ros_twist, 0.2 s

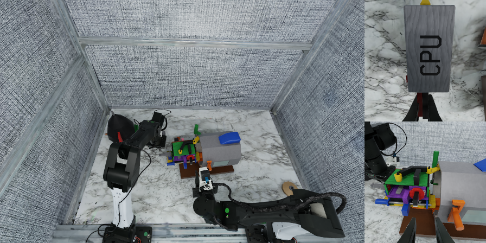R 211 -2 176, 97 15 -17, 16 -99 5, 26. L 418 203 54, 22 -3 -97, -13 -99 0, 11. Camera -92 98 900, 63 -3 -78, -1 -100 3

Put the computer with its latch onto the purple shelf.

right_twist: {linear: {x: -0.046, y: -0.097, z: 0.005}, angular: {x: -0.30, y: 0.43, z: 0.19}}
right_gripper: {position: 0.026}
left_twist: {linear: {x: -0.181, y: 0.032, z: 0.202}, angular: {x: 0.03, y: -0.10, z: -0.03}}
left_gripper: {position: 0.000}
